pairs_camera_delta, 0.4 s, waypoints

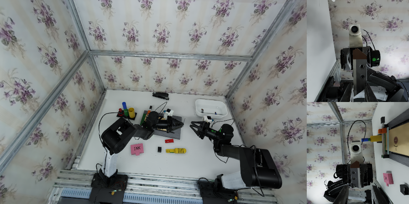R 241 141 810, -86 -37 35, -2 70 71, 32. L 170 139 801, 100 2 -2, 0 -67 -74, 18. Camera 889, 1 -65 -76

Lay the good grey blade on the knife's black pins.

R: position x=+3 y=-2 z=-6 rotation rx=+1.0 ry=+0.2 rz=-0.1 grip=+1 | L: position x=+0 y=+0 z=+0 rotation rx=+0.1 ry=+0.0 rz=+0.0 grip=-3
